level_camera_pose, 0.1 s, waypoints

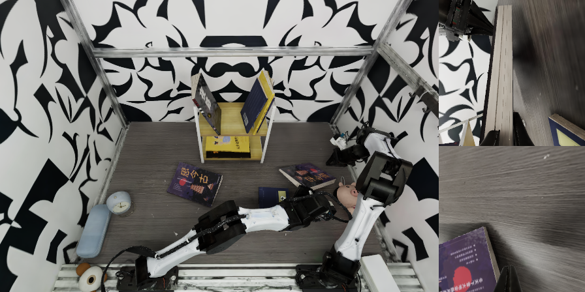R 500 841 566, -41 89 20, 91 41 4, 0. L 342 797 419, 39 41 83, -23 91 -35, 9. Camera 891, 0 78 62, 100 0 0
R625710392459589520591541504000 L585699355539541583477591465009

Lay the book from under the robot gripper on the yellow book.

R625709392459589521591541504000 L586695355540536585483593468000
